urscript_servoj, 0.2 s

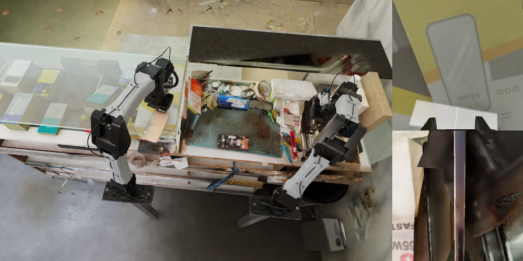R joints -28 121 99 -56 -10 -21, 416 -501 77, 27 5 -96, -9 -99 -8, 6. L joints -19 103 97 -80 0 -5, 330 201 172, 8 -2 -100, -24 -97 0, 35. Camera -182 26 982, 46 2 -89, 9 -100 2
servoj([-0.4905, 2.1092, 1.7330, -0.9769, -0.1762, -0.3702]) # right
rq_move(239) # right
servoj([-0.3246, 1.7955, 1.7017, -1.3976, -0.0086, -0.0845]) # left
rq_move(158) # left

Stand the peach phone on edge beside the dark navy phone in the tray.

servoj([-0.4893, 2.1202, 1.7352, -0.9938, -0.1766, -0.3722]) # right
rq_move(255) # right
servoj([-0.3145, 1.7329, 1.6229, -1.4020, -0.0127, -0.1448]) # left
rq_move(155) # left
